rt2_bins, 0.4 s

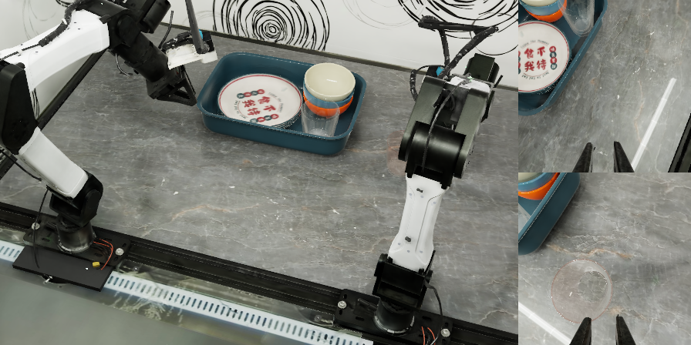R 386 -289 123, 49 34 -80, 48 -87 -8, 19. L 236 158 220, 29 -52 -80, -88 -48 0, 18. Camera -765 -302 1089, 68 22 -70, 31 -95 0

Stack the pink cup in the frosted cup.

0 141 131 114 128 128 128 198 128 128 128 128 128 128 204
